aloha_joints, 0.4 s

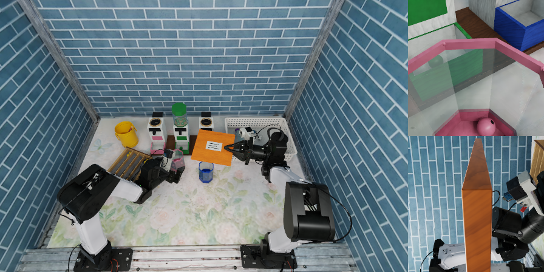R joints -4 88 42 44 -83 89, 333 -159 243, 20 98 0, -1 0 -100, 6. L joints -32 107 35 48 1 0, 383 69 50, 77 -48 -42, -53 -85 0, 90. Camera -120 -62 867, 64 -1 -77, -1 -100 0
[-0.555, 1.873, 0.609, 0.833, 0.011, 0.003, 0.97, -0.078, 1.533, 0.741, 0.765, -1.442, 1.548, 0.06]

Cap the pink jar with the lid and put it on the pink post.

[-0.550, 1.961, 0.676, 0.855, 0.005, 0.001, 0.99, -0.078, 1.533, 0.741, 0.765, -1.442, 1.548, 0.00]
